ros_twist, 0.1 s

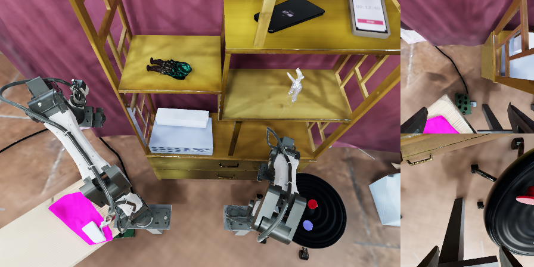R 147 -289 43, -2 -3 -100, -23 -97 4, 66. L 275 381 311, 49 -1 -87, -1 -100 0, 92. Camera -163 -16 983, 49 1 -87, 2 -100 -1

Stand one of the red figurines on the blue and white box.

right_twist: {linear: {x: 0.020, y: -0.109, z: 0.003}, angular: {x: 0.07, y: 0.07, z: -0.35}}
right_gripper: {position: 0.063}
left_twist: {linear: {x: 0.000, y: 0.000, z: 0.000}, angular: {x: 0.00, y: 0.00, z: 0.00}}
left_gripper: {position: 0.092}
